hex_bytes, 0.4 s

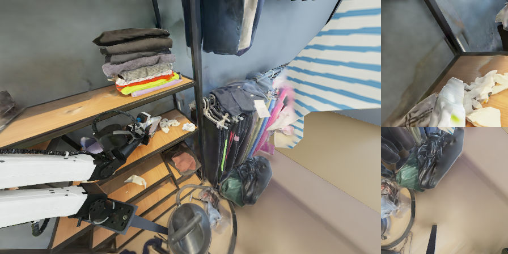R 517 169 170, 10 88 46, 98 -1 -21, 94. L -242 318 393, 21 13 97, 84 48 -25, 20. Camera 768, -7 67 74, 99 11 0

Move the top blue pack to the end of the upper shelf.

8008008008008008000007B39148AB64B7DF5A6DA9
